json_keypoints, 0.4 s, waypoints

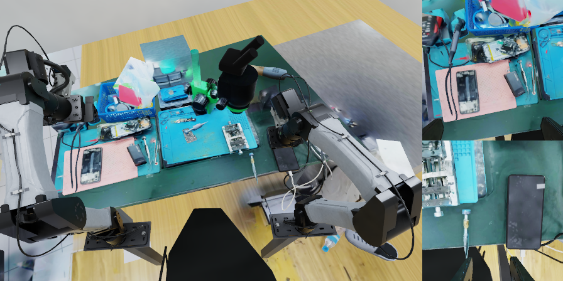R 237 -235 156, 35 4 -94, 9 -100 -1, 37. L 270 357 306, 48 1 -88, 4 -100 1, 92. Camera -180 -2 837, 54 -2 -84, -6 -100 -1
{"right": {"points": [195.6, -240.0, 268.0, 234.8, -206.4, 156.0, 239.8, -263.1, 155.2]}, "left": {"points": [212.1, 355.9, 411.4, 271.8, 300.8, 306.8, 267.8, 413.0, 305.7]}}

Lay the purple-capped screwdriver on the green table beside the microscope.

{"right": {"points": [176.5, -174.2, 168.5, 210.1, -144.2, 53.8, 214.4, -200.2, 54.2]}}
